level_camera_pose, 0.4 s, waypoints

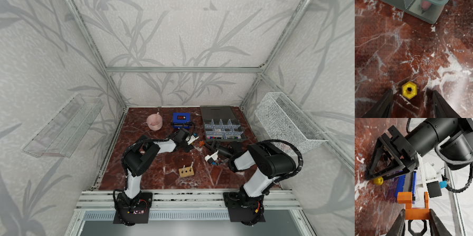R 178 692 347, -86 9 50, -8 -100 4, 28. L 95 784 383, 58 75 32, 49 0 -87, 53. Camera 798, -1 77 63, 100 1 0
R544673337414509550492400504028 L524696346558575532549500413053

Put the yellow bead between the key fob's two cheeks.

R544673337414509551492400504000 L525695347559573533549501413054
